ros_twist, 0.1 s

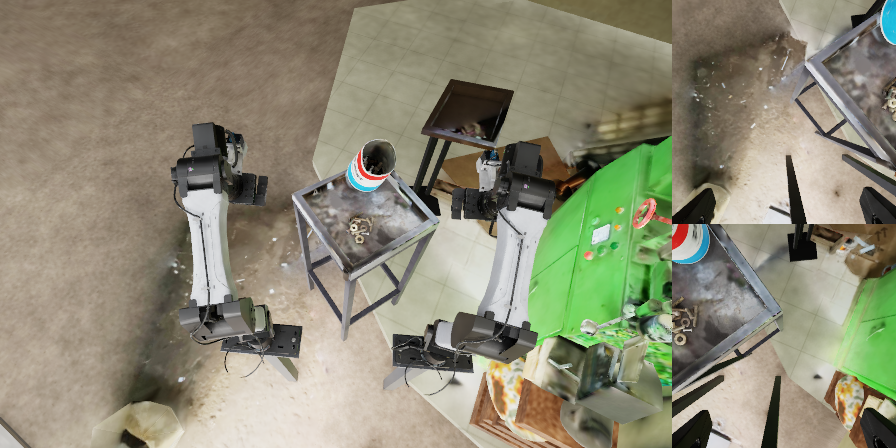R 273 -271 294, 44 2 -90, 1 -100 -1, 95. L 268 271 302, 47 -2 -88, -1 -100 1, 95. Camera -191 20 988, 50 3 -87, 8 -100 1

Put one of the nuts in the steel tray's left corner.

right_twist: {linear: {x: 0.023, y: 0.097, z: -0.069}, angular: {x: 0.14, y: 0.21, z: 0.04}}
right_gripper: {position: 0.054}
left_twist: {linear: {x: 0.000, y: 0.000, z: 0.000}, angular: {x: 0.00, y: 0.00, z: 0.00}}
left_gripper: {position: 0.095}
